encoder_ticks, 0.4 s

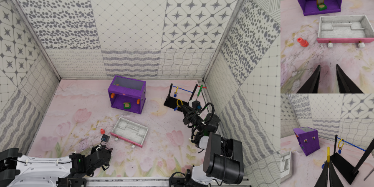R joints -20 83 19 58 -50 -5, 357 -302 179, 87 48 -8, 49 -87 0, 4. L joints -69 67 15 -2 -34 -34, 171 115 48, 69 -26 -68, -38 -92 -3, 39. Camera -117 -56 884, 63 -1 -78, -1 -100 1
1821,2995,2269,2707,1484,1990,4,1260,2807,2220,2023,1658,1660,39

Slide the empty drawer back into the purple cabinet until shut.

1808,3045,2347,2663,1578,1993,0,1312,2947,2182,2327,1667,1761,40
